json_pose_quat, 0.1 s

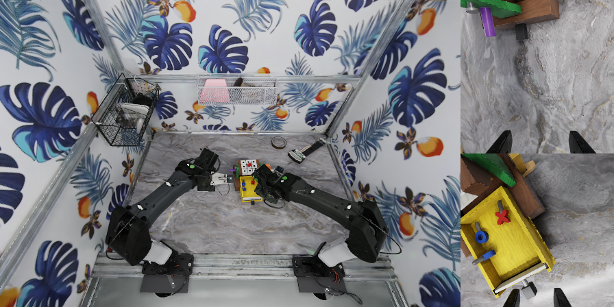R 275 -96 128, 43 5 -90, -44 -86 -26, 29. L 307 143 163, 42 -15 -90, -91 1 -42, 49. Camera -137 54 907, 63 0 -78, 1 -100 0
{"right": {"position": [0.275, -0.096, 0.128], "rotation": [0.082, -0.942, 0.251, -0.205], "gripper": 0.029}, "left": {"position": [0.307, 0.143, 0.163], "rotation": [0.100, -0.675, 0.702, -0.204], "gripper": 0.049}}

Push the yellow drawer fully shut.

{"right": {"position": [0.272, -0.083, 0.129], "rotation": [0.071, -0.936, 0.161, -0.304], "gripper": 0.031}, "left": {"position": [0.298, 0.158, 0.160], "rotation": [0.030, -0.732, 0.629, -0.262], "gripper": 0.050}}
